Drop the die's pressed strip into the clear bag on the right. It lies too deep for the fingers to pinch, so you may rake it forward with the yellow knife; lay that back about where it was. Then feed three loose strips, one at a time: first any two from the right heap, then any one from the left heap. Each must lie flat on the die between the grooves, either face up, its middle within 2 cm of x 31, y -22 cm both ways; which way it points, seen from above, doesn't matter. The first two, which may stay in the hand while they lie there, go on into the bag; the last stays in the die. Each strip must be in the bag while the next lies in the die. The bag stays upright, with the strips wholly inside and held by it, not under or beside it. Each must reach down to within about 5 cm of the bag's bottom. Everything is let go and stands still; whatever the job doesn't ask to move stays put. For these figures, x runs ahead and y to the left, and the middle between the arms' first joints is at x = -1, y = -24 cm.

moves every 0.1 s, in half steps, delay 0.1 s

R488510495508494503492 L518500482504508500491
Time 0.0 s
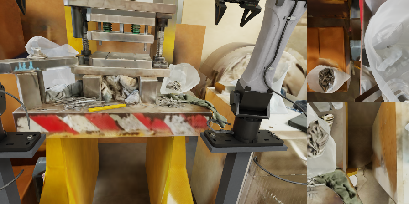C522 R566496435494589546599501512092 L389498412494590544599499515092

R475520487514488503492 L534502463506516499491
R464522482521482506488 L550500449510524499487
R454504483533478508492 L560488442516530500491
R449500489539474510481 L567488439518534498479
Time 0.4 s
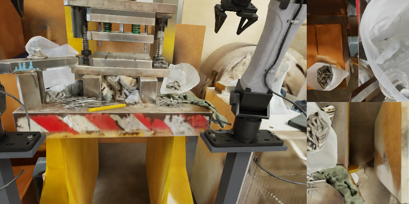C522 R564503431492589546599502514079 L392500406497590544599498511077

R447504488539474510484 L571496435514536497483
R447508490539474510492 L572502429512536497492
R456498499533478510500 L558504446506528497500
R450502495539474510485 L551506459508526497495
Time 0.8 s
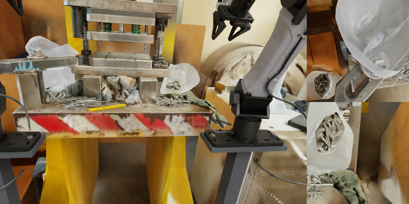C522 R559508427485582555597502522062 L400499398502586551600499499059

R441512488543470513485 L547510475508526497495
R447510486537474510492 L540512482506522497500
R443498490541470510489 L539504488514522497494
R440494498545466511489 L541500490518524500494
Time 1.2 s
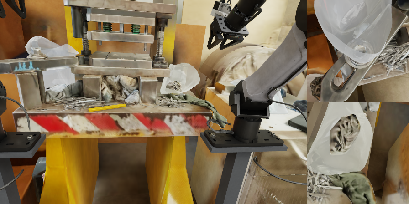C522 R552515422476573564594502533045 L406501393508585553599498488053

R434506495545460511489 L557516492523530496492
R432500495545458511494 L571528493525534493495
R443482504539464508500 L561526498521526492500
R443476506539462508500 L556528506523524494500
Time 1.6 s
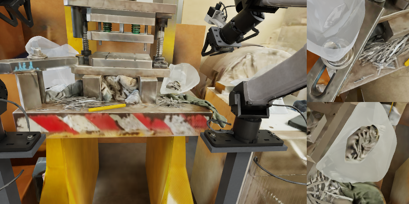C522 R545521420464563569589500547032 L414507389517581556596499473044

R439476506542458506500 L553530514528524497500
R449480503534464506500 L537526516522516500500
R447480502534462506500 L539522516524516499492
R447472504538460506500 L546518521528518497492
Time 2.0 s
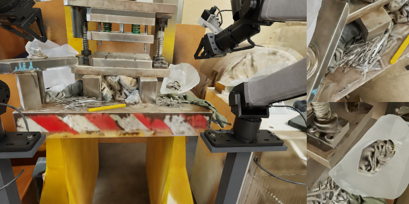C522 R539523420453554569581496559032 L423515388527577557591499458043

R450476501534462506500 L545520515525518495500
R446482498534460504495 L549520515527520493495
R442484500534458504495 L552520520529520491495
R448486499530462505500 L548518517527518493500
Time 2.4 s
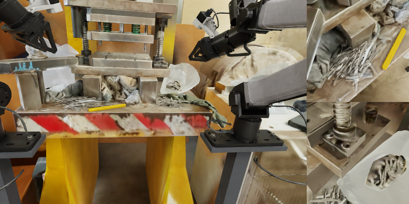C522 R534524420442547567572490569028 L431523388536573558584502446034

R446486498532458505500 L542510519525516493500
R442486500536454506500 L538502522527514493500
R434490495540448506500 L540506520527516495500
R432490493542446506500 L542510517527520495500
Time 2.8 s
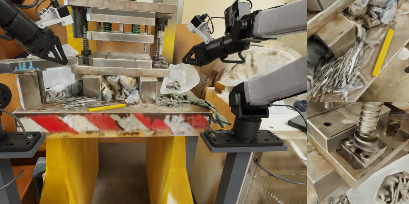C522 R527527421431541560560484579027 L438529388544569557577504436033

R437482491544450507500 L542522521525522493494
R441476492544452507500 L544536523525524489494
R447474490540458506500 L544540521525528489500
R450474493537460508495 L542540523526528487500
